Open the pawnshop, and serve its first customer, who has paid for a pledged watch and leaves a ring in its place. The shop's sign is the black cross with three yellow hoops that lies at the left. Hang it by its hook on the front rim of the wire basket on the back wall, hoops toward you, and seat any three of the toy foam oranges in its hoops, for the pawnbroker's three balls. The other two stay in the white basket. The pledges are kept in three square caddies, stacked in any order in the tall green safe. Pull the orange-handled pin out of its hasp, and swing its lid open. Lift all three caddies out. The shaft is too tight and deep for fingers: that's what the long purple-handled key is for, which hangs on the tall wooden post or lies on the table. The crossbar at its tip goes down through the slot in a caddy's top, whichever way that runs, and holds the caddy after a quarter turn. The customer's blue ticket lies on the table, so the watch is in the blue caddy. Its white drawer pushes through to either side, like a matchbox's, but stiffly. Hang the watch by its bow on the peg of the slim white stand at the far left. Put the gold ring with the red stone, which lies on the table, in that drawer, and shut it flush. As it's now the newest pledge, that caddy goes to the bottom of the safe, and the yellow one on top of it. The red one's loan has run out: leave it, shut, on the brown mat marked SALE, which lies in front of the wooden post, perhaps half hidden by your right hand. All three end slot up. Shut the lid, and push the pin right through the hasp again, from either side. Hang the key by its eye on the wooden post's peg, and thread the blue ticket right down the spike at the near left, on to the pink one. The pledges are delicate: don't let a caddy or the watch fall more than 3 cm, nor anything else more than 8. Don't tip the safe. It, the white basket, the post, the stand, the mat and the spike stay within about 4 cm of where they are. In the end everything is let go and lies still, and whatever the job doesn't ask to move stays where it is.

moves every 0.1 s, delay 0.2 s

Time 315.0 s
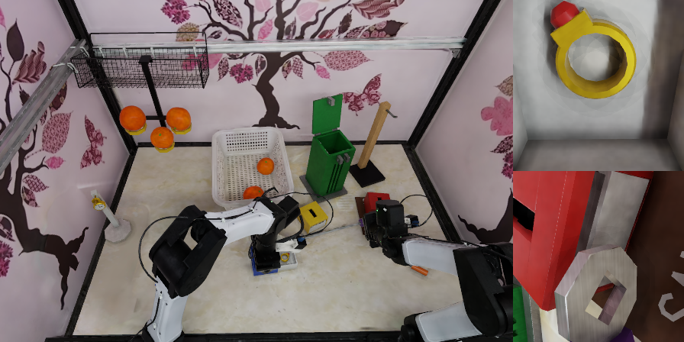C549 R587703379505569572522570432024 L504709347496600498521499402072

L507493505502496497490
L507493505502497497490
L506494505502499497490
L504496504
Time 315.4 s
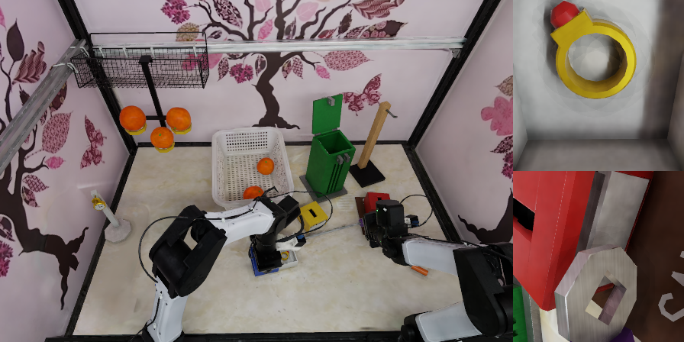C549 R587703379505569572522570432024 L504708348497600499525499403072

L503497502
L502497502
L502497502
L502498502
L502498502
L502498502
L501498502
L501498501
